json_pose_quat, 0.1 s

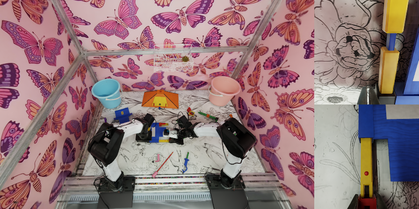R 251 -17 18, 1 61 -80, 100 -3 0, 20. L 258 157 18, 8 -1 -100, -2 -100 1, 2. Camera -118 65 872, 63 0 -78, -2 -100 -2
{"right": {"position": [0.251, -0.017, 0.018], "rotation": [0.224, -0.679, -0.661, -0.228], "gripper": 0.020}, "left": {"position": [0.258, 0.157, 0.018], "rotation": [0.003, 0.999, -0.012, 0.038], "gripper": 0.002}}

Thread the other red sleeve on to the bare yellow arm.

{"right": {"position": [0.251, -0.015, 0.019], "rotation": [0.223, -0.679, -0.661, -0.229], "gripper": 0.014}, "left": {"rotation": [0.003, 0.999, -0.012, 0.037], "gripper": 0.003}}
